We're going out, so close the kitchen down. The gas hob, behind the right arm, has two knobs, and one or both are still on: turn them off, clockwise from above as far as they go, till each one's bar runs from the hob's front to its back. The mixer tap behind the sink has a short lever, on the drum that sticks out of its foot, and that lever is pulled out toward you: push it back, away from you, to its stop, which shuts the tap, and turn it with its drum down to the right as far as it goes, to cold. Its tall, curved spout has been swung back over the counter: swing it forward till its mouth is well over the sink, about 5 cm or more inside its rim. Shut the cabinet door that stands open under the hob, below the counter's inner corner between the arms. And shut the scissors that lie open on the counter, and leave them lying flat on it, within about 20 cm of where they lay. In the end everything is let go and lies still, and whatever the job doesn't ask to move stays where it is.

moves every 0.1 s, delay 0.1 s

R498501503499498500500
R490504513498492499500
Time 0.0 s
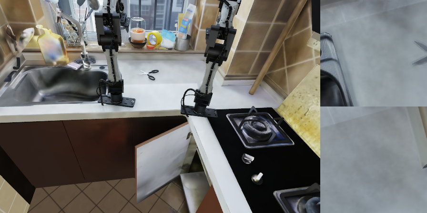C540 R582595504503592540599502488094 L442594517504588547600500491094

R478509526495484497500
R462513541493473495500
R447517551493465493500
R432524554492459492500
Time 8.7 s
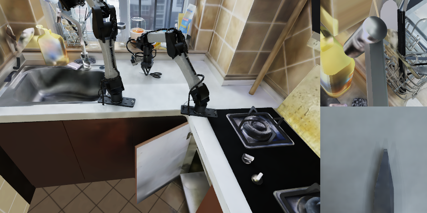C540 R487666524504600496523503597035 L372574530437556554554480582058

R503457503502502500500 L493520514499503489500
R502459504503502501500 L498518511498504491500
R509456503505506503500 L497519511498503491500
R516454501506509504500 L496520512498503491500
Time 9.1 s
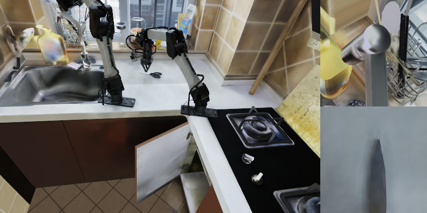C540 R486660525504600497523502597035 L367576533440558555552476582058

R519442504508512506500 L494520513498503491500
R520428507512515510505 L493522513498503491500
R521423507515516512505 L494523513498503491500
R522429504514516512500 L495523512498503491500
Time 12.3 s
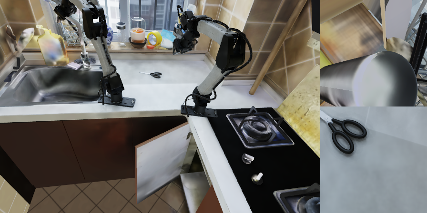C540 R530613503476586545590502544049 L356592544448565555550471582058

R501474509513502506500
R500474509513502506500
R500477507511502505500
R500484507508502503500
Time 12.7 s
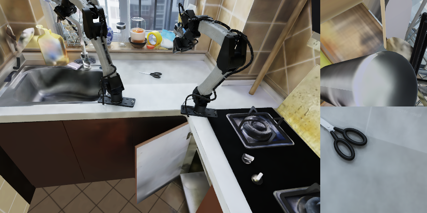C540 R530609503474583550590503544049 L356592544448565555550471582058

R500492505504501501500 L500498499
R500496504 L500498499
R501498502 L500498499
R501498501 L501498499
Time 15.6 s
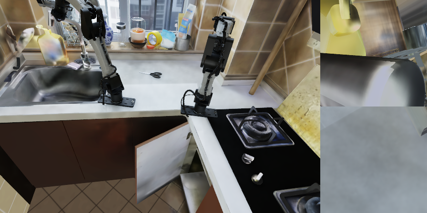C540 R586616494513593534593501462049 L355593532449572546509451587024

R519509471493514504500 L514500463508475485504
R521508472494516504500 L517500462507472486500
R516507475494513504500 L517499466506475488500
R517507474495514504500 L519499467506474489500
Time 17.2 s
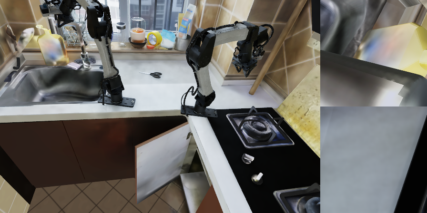C540 R620617462531594514541501409049 L366593511437577507442447562023

R506504467499516504500 L516497493503491497500
R504504471500514504500 L513497496503495498500
R502504471500514504500 L511497498502497498500
R502504469500516504500 L511497498502497498500
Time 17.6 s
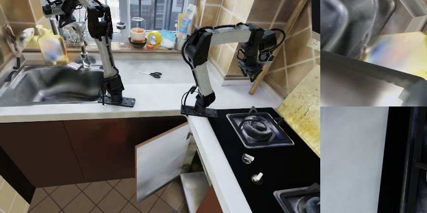C540 R624617451533594508523501403049 L368593509437578503436447556023

R500504473500513504500 L509497499502498499500
R498504470501514504500 L507497500502499499514
R496503467501516504500 L506496501501501500511
R495503472501514504500 L504497501500502500507
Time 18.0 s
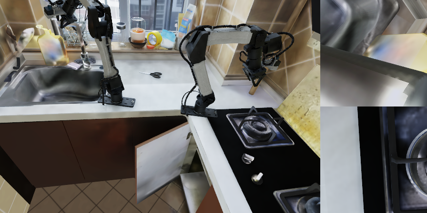C540 R626617441534594502505501400049 L371592509439579503434446552031

R494503471501513504500 L497502497497501500517
R494503469501514504500 L493507497496500500517
R494503470501513504500 L492508498496500500509
R495503469501513504500 L503496498497502500500
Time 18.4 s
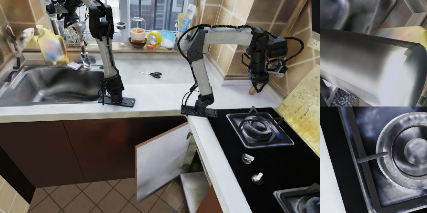C540 R626616428534594495484501401049 L373590509438579505434445551051

R496503468502513504500 L512485498498503500500
R497502470502512504500 L516480497
R499502469502512504500 L515483495503505500500
R500502469502512503500 L514495494506508499500
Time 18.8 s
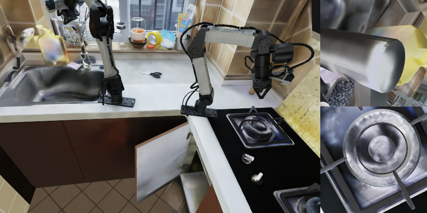C540 R625616415531594489465500406049 L375584508437577508436442551051

R501503470502511503500 L511500493507510499500
R502502467503512503500 L509492495512511502496
R504501465503512503500 L504485499516512505500
R504501465502512502500 L502487502516512505500
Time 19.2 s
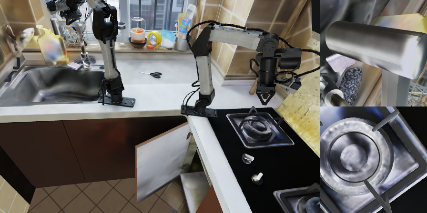C540 R625616403527595485450500413049 L381584504440578517438442553049

R501503465503512502500 L501488505516513505500
R499504464503513502500 L501487506516514505500
R498504460503514503500 L501487507516515505500
R495506461503513503500 L500488509513512505500
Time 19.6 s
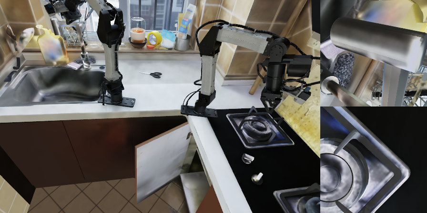C540 R625616389523596481436500423049 L383582501442575532443434550048

R492507462503513502500 L498490511509509505500
R489508462504514502500 L496493513506506504500
R492506475504509502500 L494496510504504504500
R491507475504509501500 L494497508503503503500
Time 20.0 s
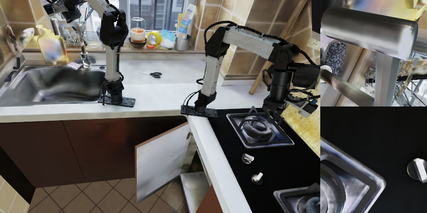C540 R621617375519596479425500434049 L384580501443572541447430548048

R487509474504510501500 L494497507503503503500
R485510469504511502500 L495496505502502503500
R488509475504509502500 L496497503502501502500
R491509481504507501500 L498498502
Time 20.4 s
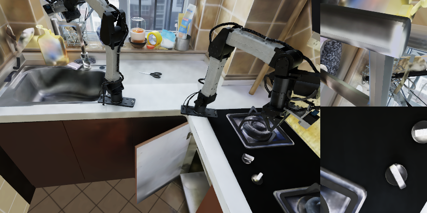C540 R616618364515596478417500444049 L383579503443570544449429548048

R491508486504506501500
R490508486504506501500
R491509488504505501500
R494508491504504501500
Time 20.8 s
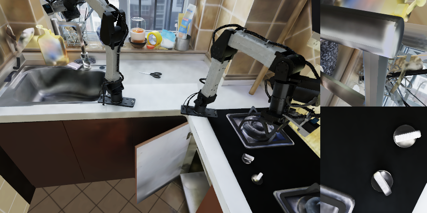C540 R613619358513596477413500450049 L383579503443569545450428548048

R496508494504503501500
R496507495504503501500
R496508496504503501500
R496508496504503501500
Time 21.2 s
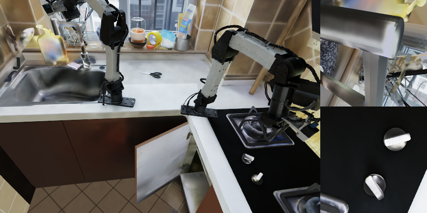C540 R611620355512597477412500453049 L383579503443569545450428548048

R496508496504503501500
R497507497504502500500
R499507500504501500500
R500507502504500500500
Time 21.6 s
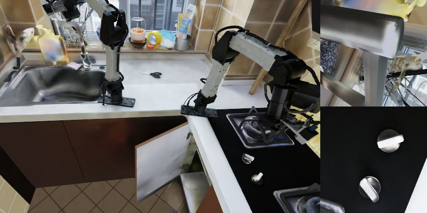C540 R609620353512597477410500455049 L383579503443569545450428548048

R501507503504500501500
R501507503504500501500
R501507503504500501500
R501506504503500501500
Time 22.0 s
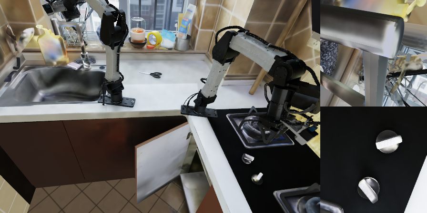C540 R609621352511597477410500456049 L383579503443569545450428548048

R500504504
R500502504
R499502504
R499502504
R499502504
R499502503
R499502503
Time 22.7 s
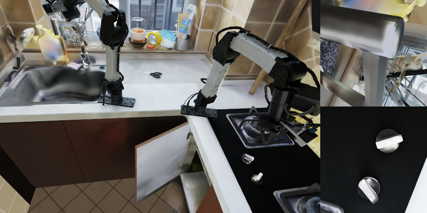C540 R609621352511597478410500456049 L383579503443569545450428548048

R499501502
R500501502
hold
hold
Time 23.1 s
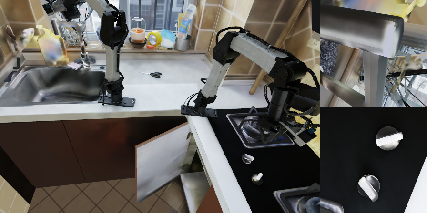C540 R609622353511597479410500456049 L383579503443569545450427548048

hold
L500502500499500501500
L502504500497503502500
L504507502495506505500
L505509504492511509500
L506511506490516513500
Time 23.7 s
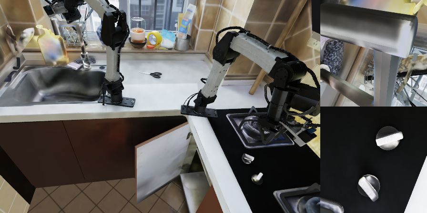C540 R609622353511597479410500456049 L384582502444571544450429551048

L507511509488520518500
L508512512486524522500
L509514513484526525500
L508517512483528528500
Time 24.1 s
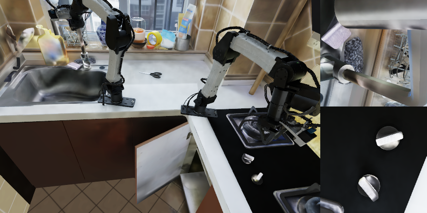C540 R609622353511597479410500456049 L389590501446571545468433567048

L508520511482529530500
L508522510482530531500
L509522510482530532500
L509523510482530533500
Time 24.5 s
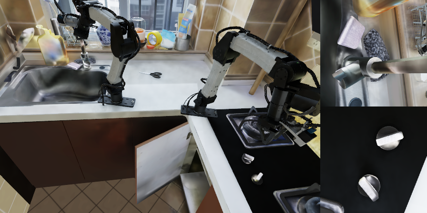C540 R609622353511597479410501456049 L395603500446568549503444583048

L509524510482530534500
L508524509483529533500
L507523508484527533500
L506520508486525531500
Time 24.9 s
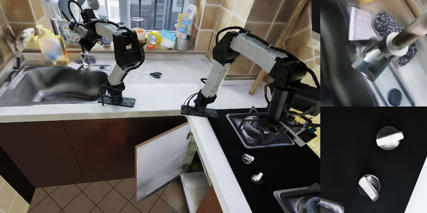C540 R609622353511597479410501456049 L400617498445565553540465585048

L506517507488523529500
L504513507490520527500
L502509507492517524500
L500504508494513521500
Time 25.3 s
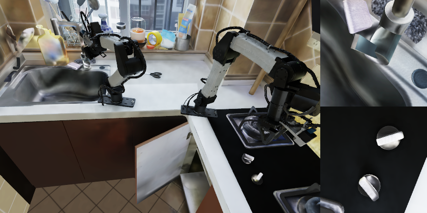C540 R609622353511597479410501456049 L403628497445561557564487576048

L497497508497509516500
L495491509499506512500
L494488508501503509500
L495488508502502508500
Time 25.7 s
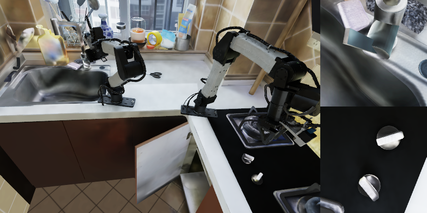C540 R609622353511597479410501456049 L404631497444559558571497571048

L495490507502501506500
L496490507502501506500
L496492505502501504500
L497495504501501503500
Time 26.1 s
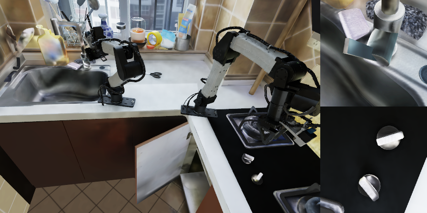C540 R609622353511597479410501456049 L403628498442555560572500570048

L498498502
hold
L500502500
L500503500
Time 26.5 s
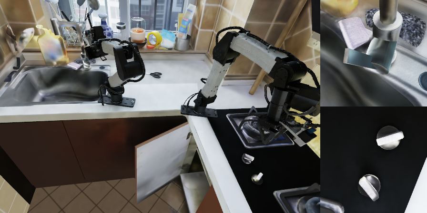C540 R609622353511597479410501456049 L402627499441553561572501569048

L500503499
L500502499
hold
hold
